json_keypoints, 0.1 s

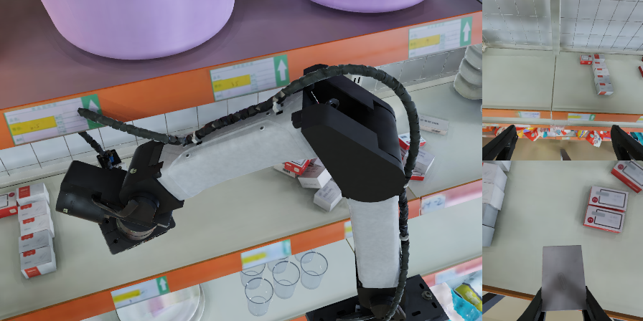R 237 22 94, 51 10 -86, 19 -98 0, 35. L 109 354 239, 85 0 -53, 2 -100 4, 93. Camera -244 3 737, 64 -22 -73, -33 -94 0
{"right": {"points": [175.6, 10.0, 196.5, 231.3, 48.5, 93.7, 241.8, -5.4, 93.8]}, "left": {"points": [7.3, 354.1, 301.9, 110.6, 297.5, 240.9, 107.9, 410.6, 236.4]}}

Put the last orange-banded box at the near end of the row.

{"right": {"points": [150.2, 79.7, 188.9, 214.9, 104.5, 88.5, 218.3, 61.1, 89.4]}, "left": {"points": [7.3, 354.2, 301.9, 110.6, 297.6, 240.9, 107.9, 410.7, 236.4]}}
